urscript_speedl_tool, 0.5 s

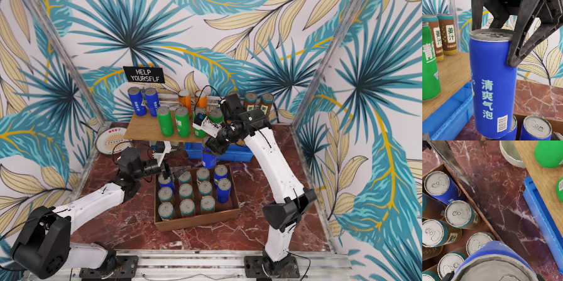R 5 579 442, -52 82 25, 44 0 90, 56. L -89 620 413, 94 1 34, 34 -2 -94, 86. Camera 896, 1 78 63, 100 -2 0

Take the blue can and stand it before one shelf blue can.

speedl(in_tool([-0.001, -0.001, 0.003, 0.02, -0.01, 0.00]), a=5) # right
rq_move(136) # right
speedl(in_tool([0.000, 0.002, 0.001, 0.00, 0.00, 0.00]), a=5) # left
rq_move(20) # left
